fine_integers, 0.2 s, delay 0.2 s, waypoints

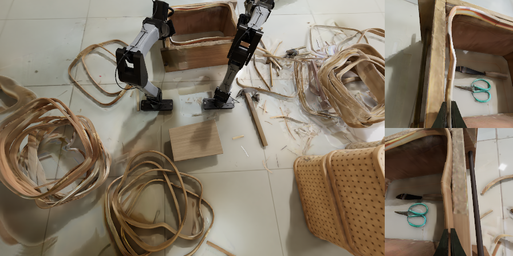R 407 -313 224, 65 26 -72, 12 -96 -25, 5. L 362 102 226, 71 -11 -70, 13 -95 28, 8. Camera -414 5 898, 28 -3 -96, -4 -100 2
40652,-31313,22359,-26789,-352,-10134,479,36224,10158,22612,26920,3412,10961,763

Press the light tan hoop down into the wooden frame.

40632,-31251,22390,-26802,-422,-10104,428,36076,10204,22350,26961,3332,10891,691
